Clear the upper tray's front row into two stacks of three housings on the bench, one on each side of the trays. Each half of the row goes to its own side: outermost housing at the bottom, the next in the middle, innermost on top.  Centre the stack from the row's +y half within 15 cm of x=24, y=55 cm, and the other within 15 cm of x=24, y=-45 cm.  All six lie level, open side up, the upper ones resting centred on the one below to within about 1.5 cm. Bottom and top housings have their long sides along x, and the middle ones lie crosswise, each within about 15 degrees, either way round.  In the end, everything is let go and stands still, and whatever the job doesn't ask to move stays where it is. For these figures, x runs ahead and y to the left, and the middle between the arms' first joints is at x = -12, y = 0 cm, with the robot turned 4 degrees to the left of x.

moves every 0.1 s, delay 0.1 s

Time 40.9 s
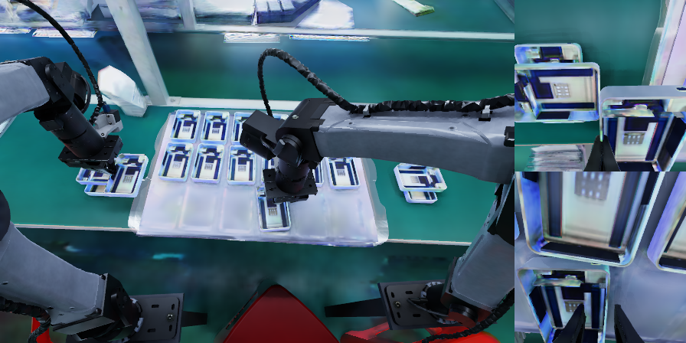C559 R515631310498600498599502511028 L415625324500600497600500496002

R506507497 L496493503
R506507497 L497493503
R507507497 L497493503
R506506497 L497493503
R504503498 L497494503
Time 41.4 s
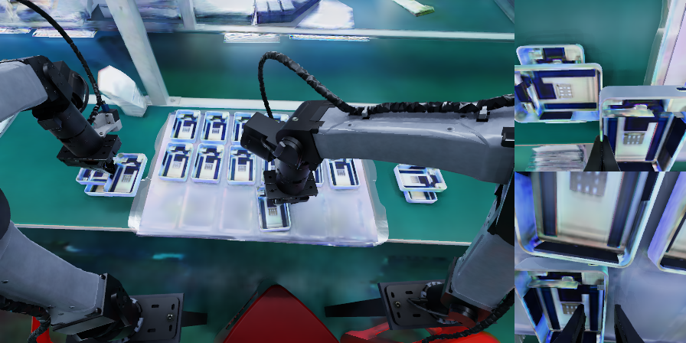C559 R516633309499600497599501511028 L414624325500600498600500495002

R502501499 L499496501
R501500500
hold
hold
hold
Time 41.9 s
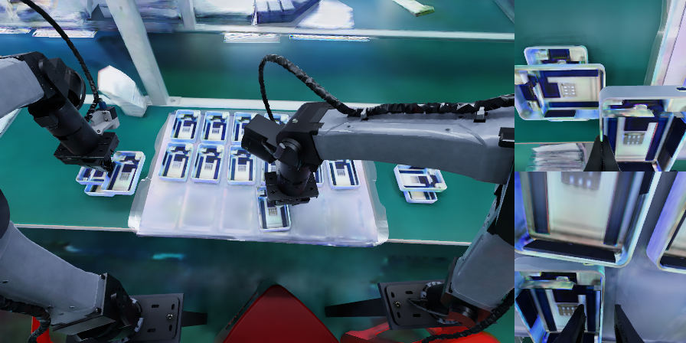C559 R516633309500600497599501511028 L414623325500600498600500496002

hold
R500500500500500499471
R500500500500500499471
R501500500500500499490
hold
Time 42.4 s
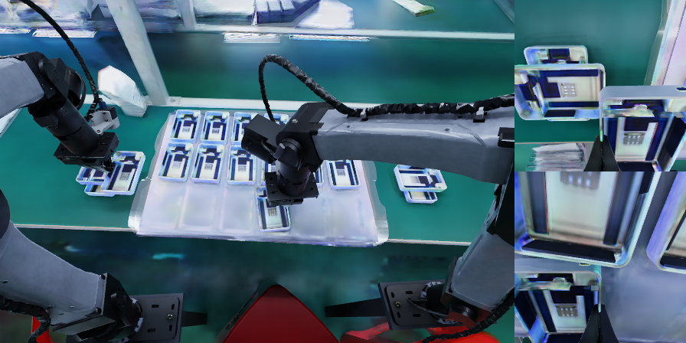C559 R516633309500600497599501511002 L414623325500600498600500496002

hold
hold
R500488500 L495500502
R500476500 L491500504
R507468501 L487500505
R514465503 L486502504
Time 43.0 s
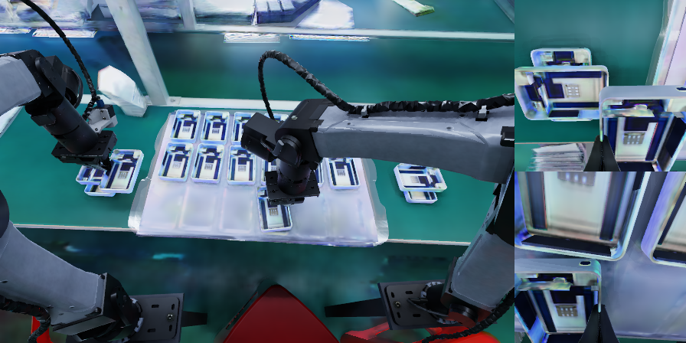C559 R516630309502600496599499510002 L412622326500600499600500496002

R526473501 L487504502
R534476503503500503499 L487504502
R539482503503500503499 L487504502
R539487502503500503499 L487503502
R535490504503499503499 L487504502
